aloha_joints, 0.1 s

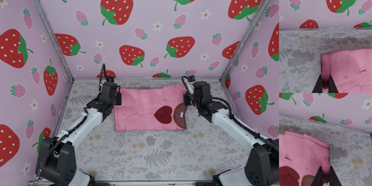R joints 18 83 62 -14 12 -2, 427 -205 225, 83 5 -56, 15 -98 14, 12. L joints -19 86 64 -16 -15 -11, 429 197 216, 81 -2 -59, -3 -100 1, 11. Camera -127 62 909, 63 0 -77, -1 -100 0
[-0.335, 1.498, 1.124, -0.273, -0.256, -0.197, 0.12, 0.313, 1.446, 1.088, -0.241, 0.205, -0.030, 0.12]

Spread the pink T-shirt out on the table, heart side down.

[-0.284, 1.592, 1.271, -0.042, -0.262, -0.093, 0.00, 0.273, 1.554, 1.267, -0.071, 0.202, -0.129, 0.00]
